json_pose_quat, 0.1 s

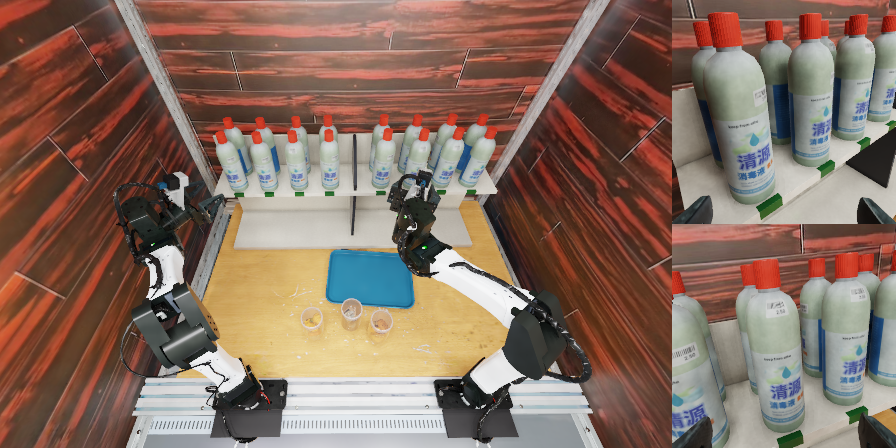R 451 -156 383, 95 -32 6, -32 -95 -8, 80. L 449 422 368, 81 -59 3, -59 -81 -7, 81. Camera -107 63 902, 63 1 -78, 0 -100 -1
{"right": {"position": [0.451, -0.156, 0.383], "rotation": [0.088, 0.672, -0.141, 0.722], "gripper": 0.080}, "left": {"position": [0.449, 0.422, 0.368], "rotation": [0.198, 0.655, -0.241, 0.689], "gripper": 0.081}}

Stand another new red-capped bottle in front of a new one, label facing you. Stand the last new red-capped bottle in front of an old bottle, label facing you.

{"right": {"position": [0.440, -0.150, 0.354], "rotation": [0.107, 0.704, -0.097, 0.695], "gripper": 0.081}, "left": {"position": [0.438, 0.426, 0.344], "rotation": [0.204, 0.685, -0.188, 0.674]}}
